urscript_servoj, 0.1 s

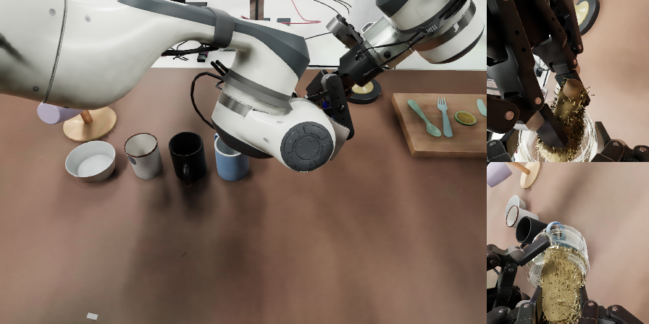R joints 11 30 16 -101 48 131 -42, 574 -110 179, -12 68 -72, 51 -58 -63, 42. L joints -35 50 -29 -81 99 125 -42, 594 -78 163, 85 -4 -53, -51 -33 -80, 83. Camera -10 -3 676, 65 4 -76, 4 -100 -1
servoj([0.1838, 0.5164, 0.2840, -1.7688, 0.8362, 2.2879, -0.7395]) # right
rq_move(133) # right
servoj([-0.6159, 0.8677, -0.5024, -1.4054, 1.7222, 2.1777, -0.7373]) # left
rq_move(13) # left

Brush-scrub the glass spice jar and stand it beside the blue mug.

servoj([0.1276, 0.5715, 0.2927, -1.7352, 0.9794, 2.1606, -0.5617]) # right
rq_move(251) # right
servoj([-0.6164, 0.8674, -0.5016, -1.4047, 1.7214, 2.1766, -0.7375]) # left
rq_move(130) # left
